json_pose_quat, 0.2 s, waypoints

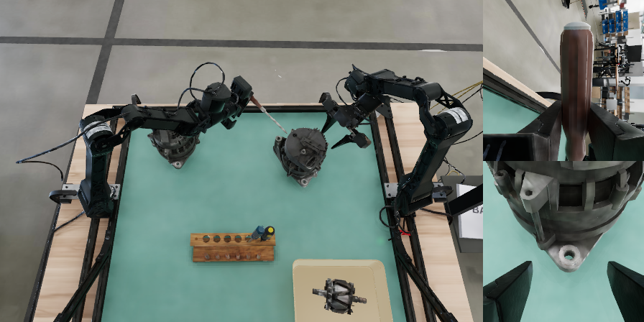R 210 -248 87, -39 63 -67, 85 53 0, 55. L 331 4 152, 66 -67 -35, 16 -33 93, 18. Camera -296 17 1026, 42 1 -91, 0 -100 -1
{"right": {"position": [0.210, -0.248, 0.087], "rotation": [0.354, -0.444, -0.799, -0.196], "gripper": 0.055}, "left": {"position": [0.331, 0.004, 0.152], "rotation": [0.514, 0.777, 0.266, 0.249], "gripper": 0.018}}

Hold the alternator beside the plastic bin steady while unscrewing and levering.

{"right": {"position": [0.208, -0.248, 0.097], "rotation": [0.344, -0.457, -0.796, -0.197], "gripper": 0.056}, "left": {"position": [0.339, 0.011, 0.159], "rotation": [0.513, 0.778, 0.265, 0.249], "gripper": 0.000}}
